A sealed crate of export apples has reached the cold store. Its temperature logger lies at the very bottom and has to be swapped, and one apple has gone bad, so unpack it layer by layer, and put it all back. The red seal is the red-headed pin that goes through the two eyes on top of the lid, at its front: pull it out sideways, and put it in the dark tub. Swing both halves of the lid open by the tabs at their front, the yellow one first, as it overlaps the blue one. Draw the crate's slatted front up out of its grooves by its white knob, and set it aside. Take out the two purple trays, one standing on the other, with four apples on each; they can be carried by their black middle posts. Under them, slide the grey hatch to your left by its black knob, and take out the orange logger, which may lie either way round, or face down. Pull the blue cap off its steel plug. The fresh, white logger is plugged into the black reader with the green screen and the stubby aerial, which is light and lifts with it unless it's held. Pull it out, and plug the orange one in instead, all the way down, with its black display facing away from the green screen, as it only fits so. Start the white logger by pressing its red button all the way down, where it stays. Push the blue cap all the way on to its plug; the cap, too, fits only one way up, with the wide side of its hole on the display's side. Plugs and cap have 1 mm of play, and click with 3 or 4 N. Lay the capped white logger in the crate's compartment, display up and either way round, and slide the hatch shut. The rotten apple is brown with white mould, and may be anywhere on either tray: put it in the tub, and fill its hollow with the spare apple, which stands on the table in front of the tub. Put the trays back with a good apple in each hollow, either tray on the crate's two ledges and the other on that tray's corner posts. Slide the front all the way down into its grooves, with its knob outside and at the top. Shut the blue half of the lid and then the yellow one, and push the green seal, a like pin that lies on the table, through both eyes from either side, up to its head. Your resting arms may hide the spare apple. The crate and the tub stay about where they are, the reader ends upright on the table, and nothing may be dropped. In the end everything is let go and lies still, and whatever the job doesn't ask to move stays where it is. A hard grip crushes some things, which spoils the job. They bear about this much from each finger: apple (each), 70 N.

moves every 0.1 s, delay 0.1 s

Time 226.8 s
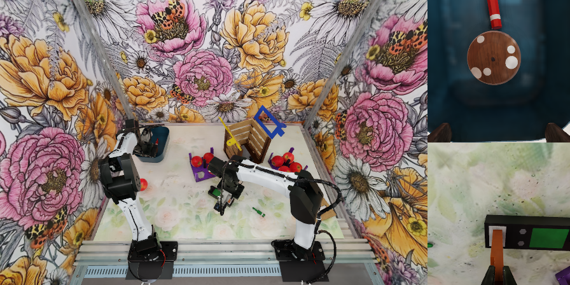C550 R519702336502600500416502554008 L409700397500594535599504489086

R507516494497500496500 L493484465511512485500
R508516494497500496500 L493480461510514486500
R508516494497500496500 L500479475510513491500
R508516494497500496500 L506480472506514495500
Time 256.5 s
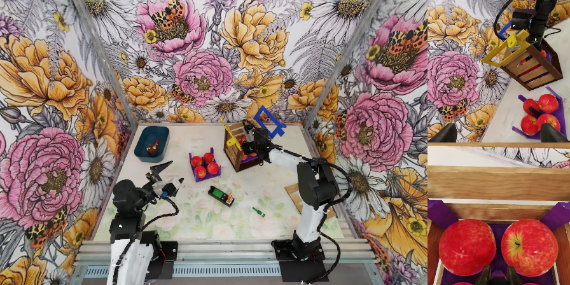C550 R542695412469563571592500540016 L467647338568505573546575452077

R500505498
R500505498
R500506498
R500505498
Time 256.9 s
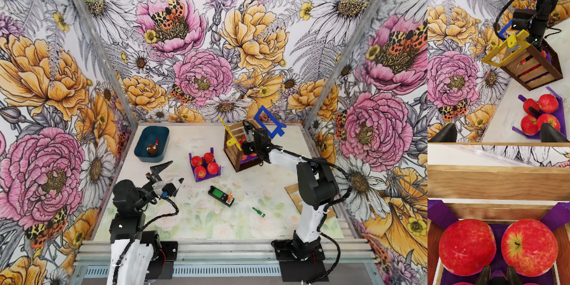C550 R542695412469562572592500540016 L467647338568505573546575452077

R500504498
R500504498
R500504497
R500504497
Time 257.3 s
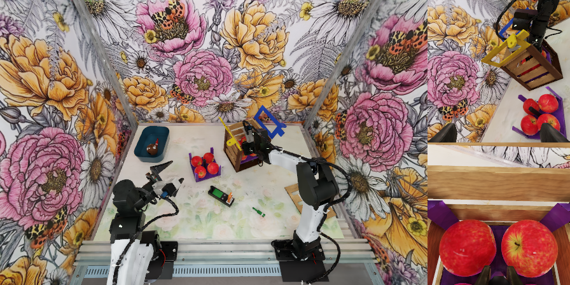C550 R542695412469561572592500540016 L467647338568505573546575452077

R500504497
R500504497
R500504497
R500504497
R500504497
R500504497
R500503498
R500503498
R500503498
R500503498
R501503498
R501503498
R501503498
R500503498
R500503498499500500517
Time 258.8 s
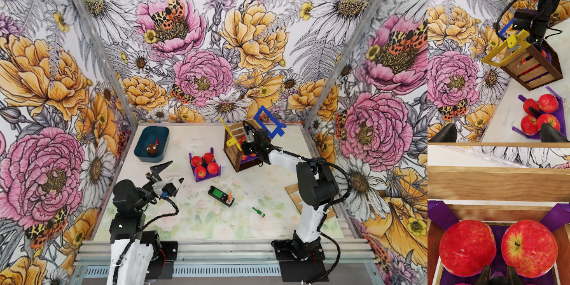C550 R542695412469561573592500539016 L467647338568505573546575452077

R500503498499500500517
R501504498499500499511
R505505498
R506505498
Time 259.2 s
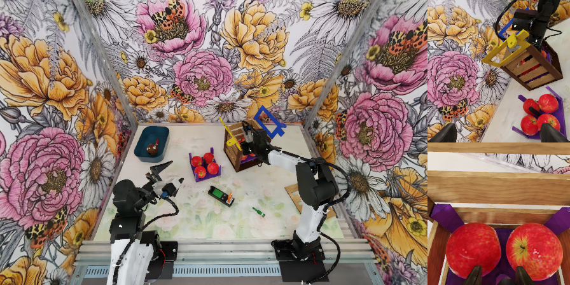C550 R540695412468560573592500540032 L467647338568505573546575452077

R506505498
R511491480
R517477463
R523463450500500499500
R524455448
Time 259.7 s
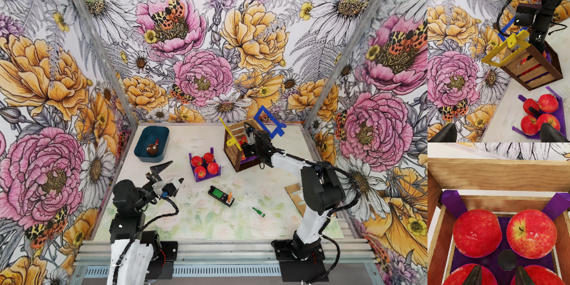C550 R543691405468561572592501540032 L467647338568505573546575452077

R521465453502500501500
R517480457499499500500
R512496464497498500500
R500514467498496503500
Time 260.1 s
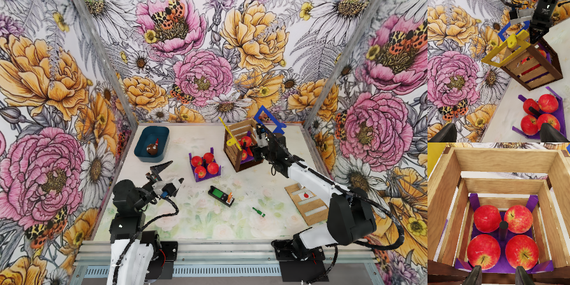C550 R549674389466554577592501540032 L467647338568505573546575452077

R490525467501494507500
R484528470503493509500
R476520475508492512500
R470508479512492515500
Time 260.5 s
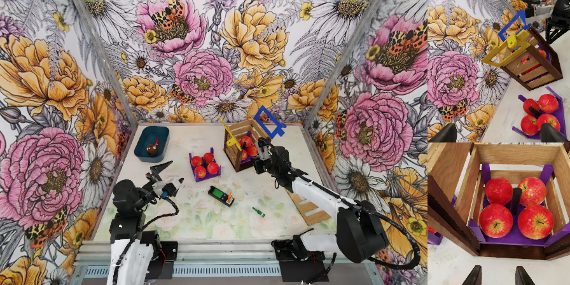C550 R549685378461555574590505544032 L467647338568505573546575452077

R471501483514493515500
R466494486516497514500
R462489489517501512500
R470486495515503509500
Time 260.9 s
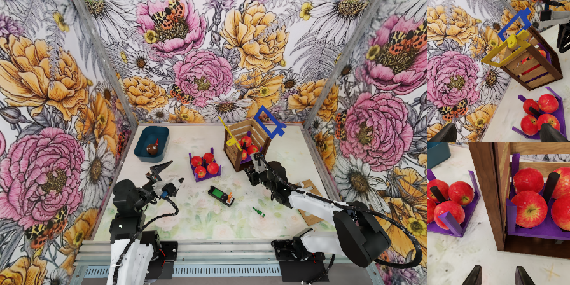C550 R539690369450544574585510552032 L467647338568505573546575452077

R473486502513510505500
R473484507512516501500
R475487507510515499500
R472486511508516498500
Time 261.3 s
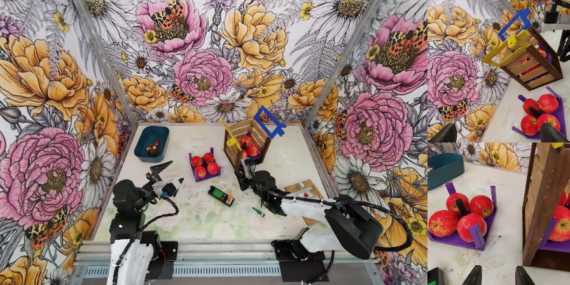C550 R524689364450534580586505552032 L467647338568505573546575452077

R473486516506518497500
R474490515504517497500
R470500512498513495500
R472512512492511493500
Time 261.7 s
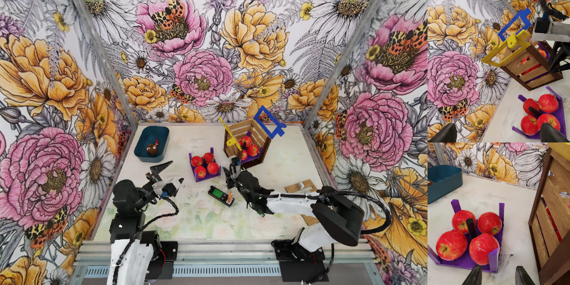C550 R514683367460529587591502542032 L467647338568505573546575452077

R471518512489510492500
R468524510486507491500
R468530508483505490500
R470532507482504490500
